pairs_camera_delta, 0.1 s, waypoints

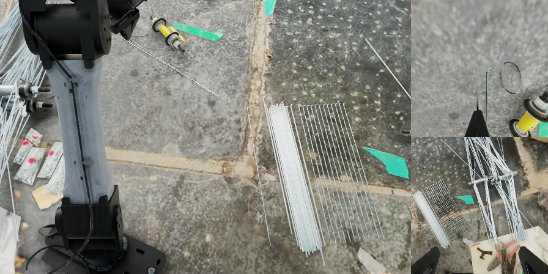R 374 4 439, 18 5 98, 91 37 -18, 95. L -171 -220 864, 1 48 88, 61 -70 37, 1. Camera 694, 0 -49 -87

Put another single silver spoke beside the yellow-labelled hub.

R: position x=+0 y=+0 z=+0 | L: position x=-5 y=+13 z=+23 rotation rx=-1.2 ry=-1.3 rz=-2.1 grip=-1
